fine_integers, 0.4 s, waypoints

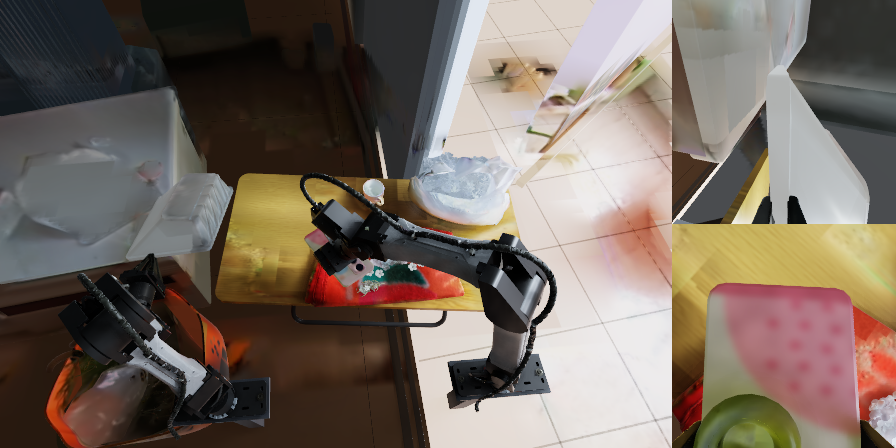R 293 29 112, 37 24 -90, 57 -82 1, 83. L 330 486 75, 98 0 -22, 22 9 97, 10. Camera -141 48 968, 51 -2 -86, -8 -100 -2
29259,2945,11210,-28076,-8899,-6620,8316,32974,48617,7495,12971,14173,10422,1010

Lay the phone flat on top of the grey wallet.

29647,-2683,14146,-28255,-7025,-7733,6050,34072,44743,11197,12725,13201,11653,0
